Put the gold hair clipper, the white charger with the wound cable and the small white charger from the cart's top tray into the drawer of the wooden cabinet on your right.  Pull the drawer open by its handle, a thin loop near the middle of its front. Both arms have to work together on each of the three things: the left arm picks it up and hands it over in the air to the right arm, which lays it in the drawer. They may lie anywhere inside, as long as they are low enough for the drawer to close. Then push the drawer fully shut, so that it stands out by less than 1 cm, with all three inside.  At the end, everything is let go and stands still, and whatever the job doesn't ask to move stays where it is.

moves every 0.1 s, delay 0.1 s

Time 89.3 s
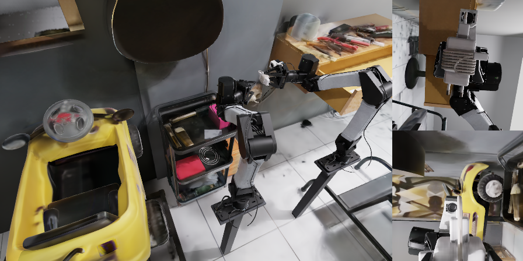C547 R580652481400503502503600509043 L560654460578509562507400506050

R540496489503507486490 L478519483492504515500
R538502490501507484490 L478519484492504514500
R541499491502508483490 L475522482491504515500
R542497491503509483490 L476529481488504516500
R540497491503509484490 L478530483487504514500
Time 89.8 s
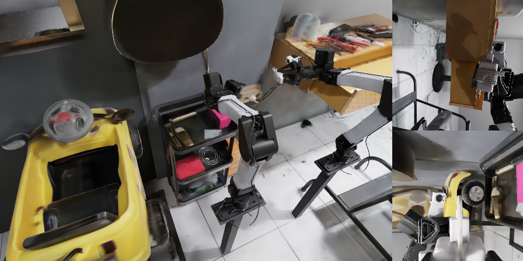C547 R594650479403519512520597513043 L548655456573528562526404512050

R542496488503509484490 L476531482487503515500
R544496487503509483490 L474532480486503516500
R541496489503509484490 L475528482488502514500
R542495486503509483490 L473527482488502515505
R544495485503509483490 L472527482487502516505
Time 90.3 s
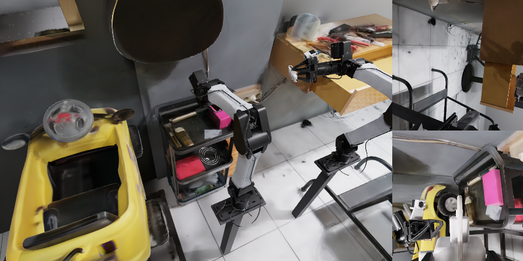C547 R610647478410535527540591514043 L536662451565549558545413522052

R541496486502508484490 L473524485488502515500
R542495484502508484490 L472525485488502515500
R543495482502508483490 L471527483487502515500
R540495483502508485490 L474526485488502514500
R541494482503508484490 L472527486488501515500
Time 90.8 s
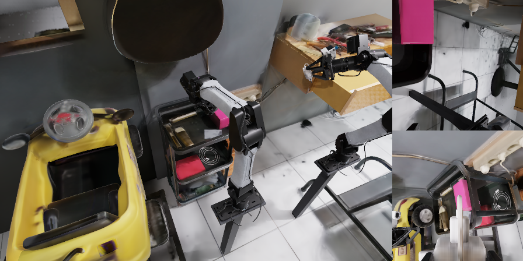C547 R627644477424550541559580510043 L524667447552567553561427531054

R542495482503508484490 L472528486487501516500
R538495484502507485490 L473526488488501514500
R539495486503507484490 L471528488488501515500
R540496487503508484490 L470531487488500516500
R536497490502507486490 L474529489489500514500
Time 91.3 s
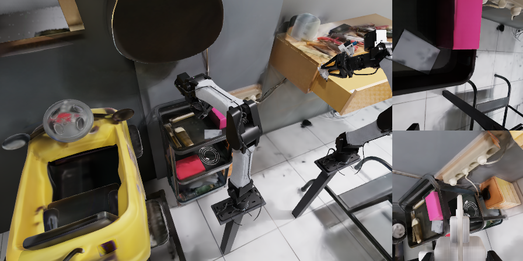C547 R643641475441561553574567506043 L513674443536581546574445539054

R536499494502508485490 L474533488488500515500
R537499498502508484490 L472538488487500516500
R534499500502507486490 L475537489488500514500
R535499505502508485490 L473537490488500515500
R536500508503508485490 L472538490488500516500
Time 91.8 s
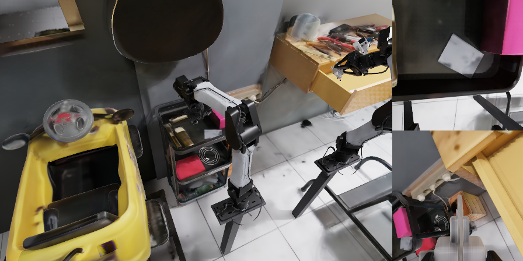C547 R658641477460568561586551498043 L504682439518591537583466544054

R533499509503508486490 L475537491489500515500
R535498513504509485490 L475537491489499515500
R537496519506509484490 L474536492489499515500
R537495521507509484490 L476534493490500514500
R540494524508510484490 L479533495491500512500
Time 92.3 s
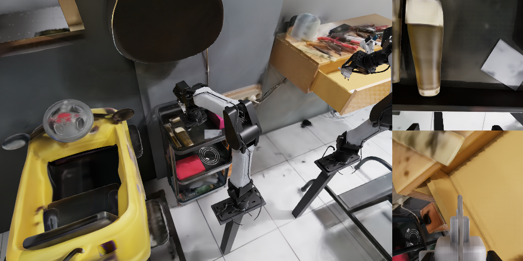C547 R671644482480573565593535488043 L495692436499596528586487549054

R541494525508511483490 L483533496492501510500
R540495524507510484490 L486531497493501508500
R541498525507511484490 L490529499494501505500
R541500524506511484490 L494527500495501503500
R539499523506511485490 L497526501496501501500
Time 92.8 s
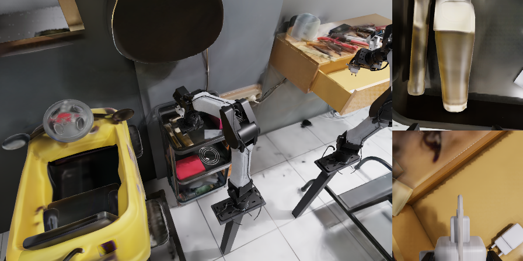C547 R684644491502571571596518479043 L490699435489596524587498550054

R529496517506508488490 L500522499496501500500
R526495514506507490490 L501521499496501499500
R524495512505506491490 L501520499496501499500
R523496512504506492490 L502520499496501499500
R520497511504505493490 L503521498495501498500
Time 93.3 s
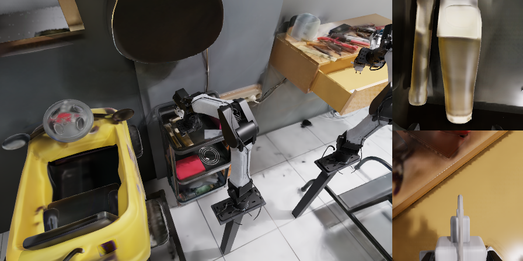C547 R693644497516567573596507472043 L488702436487596524587499550054

R517497508504505494490 L503519498495501498500
R515497506504504494490 L503519497495501498500
R514496506503504495490 L503518497496501498500
R514497506503504495490 L504518497496501498500
R514497506503504496490 L504518497496502498500
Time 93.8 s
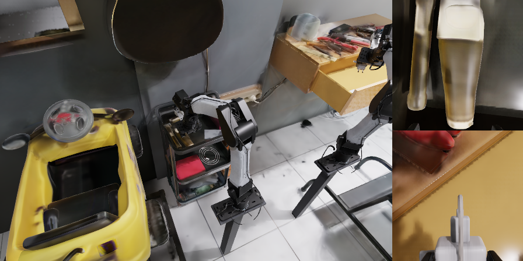C547 R697645500522565573595502469043 L488704436487596524587499550054

R512496504503503496490 L504517497496502498500
R509497502503503497490 L504516497495501498500
R507497501502502498490 L505516497495501498500
R505498500 L505516497495501498500
R505497500 L504515496496501498500
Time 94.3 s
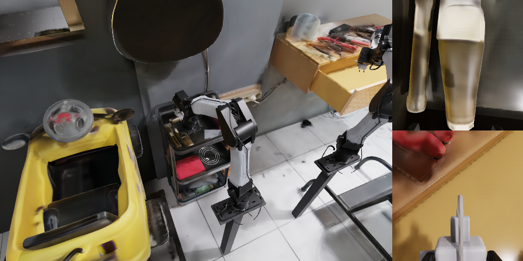C547 R699645501525563573594500467043 L488705436487596524587499550054

R504497500 L505513497496501498500
R504497500 L504508498497501499500
R502498500 L502503500
hold
hold
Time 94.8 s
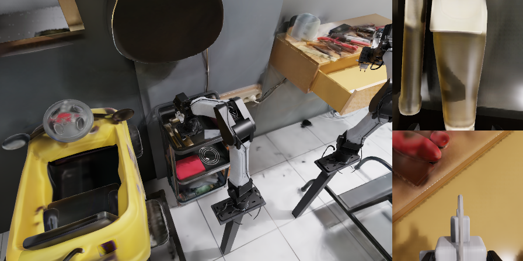C547 R700644502527562574594500466043 L489708435489597521587500549054

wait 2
R506513501496501502490 L501504499
R512527504491501504490 L500508500
R516540507487501505490 L500512500
R510535507489500505490 L500510501
R508534505489499506490 L499510502
